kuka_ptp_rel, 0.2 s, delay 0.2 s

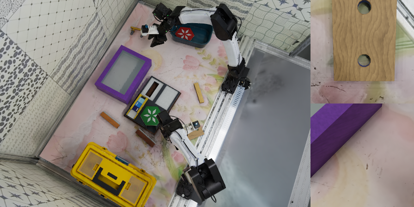R joints -5 120 91 -33 -28 -39, 505 -265 85, 44 43 -79, 66 -75 -4, 47. L joints -37 79 46 -58 17 96, 135 141 69, -22 -25 -94, -75 66 0, 86. Camera 158 376 1189, 14 -28 -95, -89 -45 0

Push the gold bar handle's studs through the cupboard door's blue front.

R: PTP_REL {A1 -1.72, A2 5.96, A3 9.06, A4 -0.48, A5 1.47, A6 6.97}
R: GRIP(30.7)
L: GRIP(87.1)
